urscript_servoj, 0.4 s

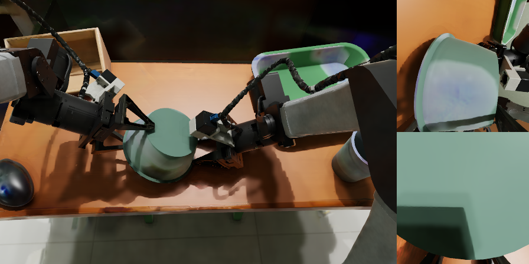R joints 12 114 49 -7 -58 -69, 297 -21 13, -2 86 -51, 100 2 0, 50. L joints -1 104 62 -51 52 -4, 297 93 90, -3 -79 -62, 9 -62 78, 79. Camera 59 -2 562, 45 -4 -89, -3 -100 3
servoj([0.2129, 1.9951, 0.8476, -0.1192, -1.0040, -1.2083]) # right
rq_move(119) # right
servoj([-0.0115, 1.8068, 1.0881, -0.8916, 0.9043, -0.0679]) # left
rq_move(38) # left

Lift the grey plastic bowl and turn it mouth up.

servoj([0.2148, 1.9922, 0.8448, -0.1246, -0.9899, -1.2059]) # right
rq_move(118) # right
servoj([-0.0205, 1.7888, 1.1037, -0.8939, 0.8772, -0.0791]) # left
rq_move(78) # left
